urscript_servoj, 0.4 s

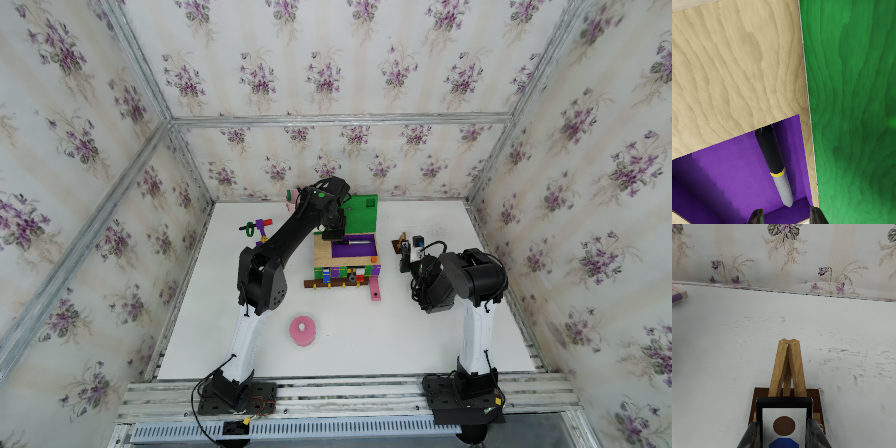R joints 9 126 35 79 0 -1, 461 -227 48, 97 16 -20, 16 -99 1, 29. L joints -31 134 132 -67 4 -114, 450 20 151, 28 -25 -93, 95 -10 31, 26. Camera -118 48 884, 64 -2 -77, -2 -100 0
servoj([0.1618, 2.2018, 0.6098, 1.3720, 0.0067, -0.0115]) # right
rq_move(178) # right
servoj([-0.5355, 2.3304, 2.3024, -1.1769, 0.0647, -1.9886]) # left
rq_move(187) # left

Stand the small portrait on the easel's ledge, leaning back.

servoj([0.1529, 2.1920, 0.6105, 1.4366, -0.0029, -0.0089]) # right
rq_move(255) # right
servoj([-0.5230, 2.3574, 2.3101, -1.2177, 0.0645, -1.9865]) # left
rq_move(185) # left
